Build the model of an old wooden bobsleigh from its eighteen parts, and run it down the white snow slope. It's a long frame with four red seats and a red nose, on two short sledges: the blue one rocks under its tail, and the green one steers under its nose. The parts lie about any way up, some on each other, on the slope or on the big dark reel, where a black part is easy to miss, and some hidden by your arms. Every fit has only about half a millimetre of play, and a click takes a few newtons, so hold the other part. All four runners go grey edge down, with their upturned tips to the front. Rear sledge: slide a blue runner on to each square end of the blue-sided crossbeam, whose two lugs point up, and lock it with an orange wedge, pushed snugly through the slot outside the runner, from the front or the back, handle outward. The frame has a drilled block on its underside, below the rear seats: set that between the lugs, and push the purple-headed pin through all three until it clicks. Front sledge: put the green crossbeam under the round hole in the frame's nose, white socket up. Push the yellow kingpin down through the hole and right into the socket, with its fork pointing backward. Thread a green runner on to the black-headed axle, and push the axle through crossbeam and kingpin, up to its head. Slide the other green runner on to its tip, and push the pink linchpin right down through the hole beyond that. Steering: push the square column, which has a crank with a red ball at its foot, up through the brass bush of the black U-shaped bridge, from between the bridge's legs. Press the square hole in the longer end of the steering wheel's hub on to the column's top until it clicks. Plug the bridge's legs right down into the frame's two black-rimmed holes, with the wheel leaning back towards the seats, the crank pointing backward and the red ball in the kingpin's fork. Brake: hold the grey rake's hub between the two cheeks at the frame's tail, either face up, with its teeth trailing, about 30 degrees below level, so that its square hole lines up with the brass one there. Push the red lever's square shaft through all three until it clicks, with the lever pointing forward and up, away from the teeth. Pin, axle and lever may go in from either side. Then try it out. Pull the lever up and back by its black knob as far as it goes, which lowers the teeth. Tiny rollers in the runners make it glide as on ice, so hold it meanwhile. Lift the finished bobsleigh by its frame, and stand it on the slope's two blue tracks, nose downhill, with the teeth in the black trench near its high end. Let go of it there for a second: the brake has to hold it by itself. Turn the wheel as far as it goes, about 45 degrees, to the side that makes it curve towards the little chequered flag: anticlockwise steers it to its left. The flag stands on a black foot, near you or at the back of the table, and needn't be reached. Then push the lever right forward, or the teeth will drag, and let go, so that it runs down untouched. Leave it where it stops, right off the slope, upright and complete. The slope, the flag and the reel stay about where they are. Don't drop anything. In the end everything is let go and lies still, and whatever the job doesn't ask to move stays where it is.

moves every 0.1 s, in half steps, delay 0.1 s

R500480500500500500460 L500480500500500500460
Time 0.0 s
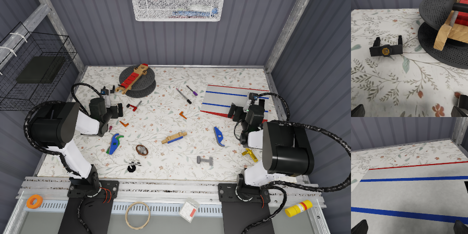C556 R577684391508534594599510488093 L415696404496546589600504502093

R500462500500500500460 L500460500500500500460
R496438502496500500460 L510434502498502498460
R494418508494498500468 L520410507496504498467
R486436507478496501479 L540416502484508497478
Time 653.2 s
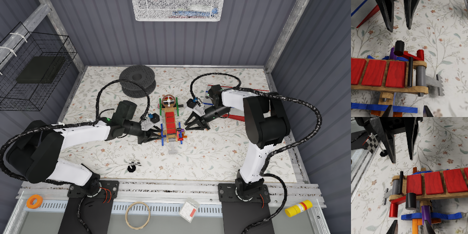C556 R508683360415548478489526596028 L482686353583555509513496401033

R496504508 L518472501513506487500
R498504508 L518474499513508487500
R498504506 L516474499511508487500
R498504506 L516474499512508489500
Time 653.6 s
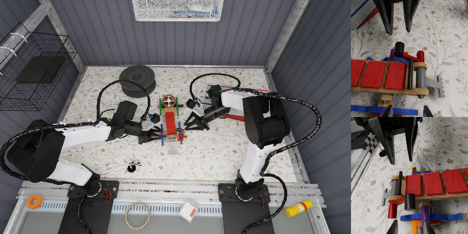C556 R507683360415548478490526596028 L483686353583555509513496401033

R498504506 L516476499512506489500
R498504504 L512480499508506492500
R498504502 L506484500506504494500
L502490500
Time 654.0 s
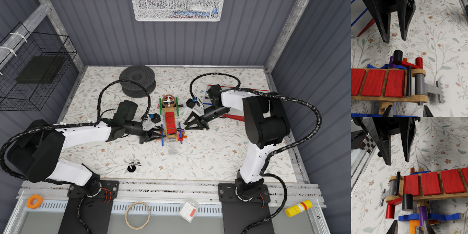C556 R507683361415548479490525596028 L485684353585551509511499401033

L500492502
L500494502
L498496502
hold
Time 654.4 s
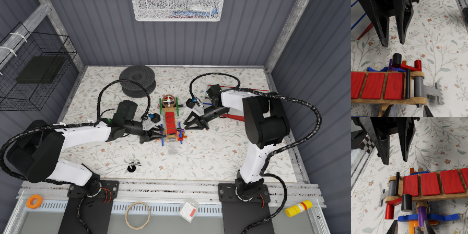C556 R507683361415548479491525596028 L485683353586550508510500400033

hold
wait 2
R496502496506500502506 L508504502498500500493
R490502492512500501506 L516508503498500498493
R488500491514500503500 L516508505
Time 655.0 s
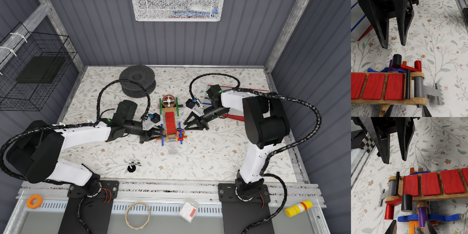C556 R507684361415548479490525596031 L485682353586550508509500400030

R486488499518502503500 L516510505
R486482507518502503500 L516510505
R484486509514502503500 L518510507
R482492509510502504500 L518514507
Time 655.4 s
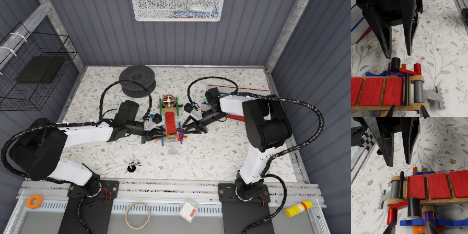C556 R505686358415549480490522597034 L487683353587549508508501400026

R484494505508502502500 L519514511
R488492507508502502500 L515510511
R488492507508502502500 L517510513
R486492507508502504500 L517510515498494500500
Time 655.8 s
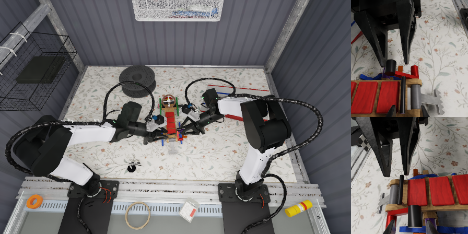C556 R502687358415549481490521597034 L489685352587549506507500400026

R490490504506502504500 L515510515498494500500
R490490506506502504500 L513508517498494502500
R492488508508502502500 L513504515500494500500
R494488506508502502500 L513502515500494500500
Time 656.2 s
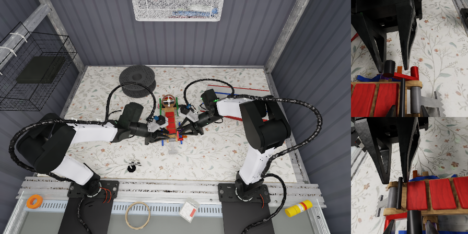C556 R501688358415549481490521597034 L490686352587549505506499400026

R496488504506502502500 L511502518502494500500
R498486506506502504500 L509502518502494502500
R498484506508500504500 L507502516500494502500
R498484506508500504500 L507502516500494502500
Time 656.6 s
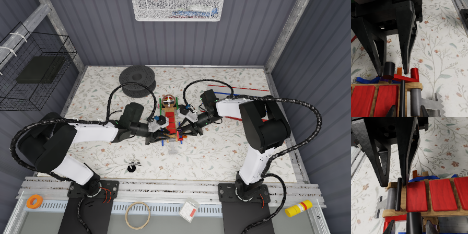C556 R501688357415549481491521597034 L491686352587548505506499400026

R498486506506500502500 L507502516500494502500
R500488504 L507500514
R500494504 L504498510
R500496502 L502498506
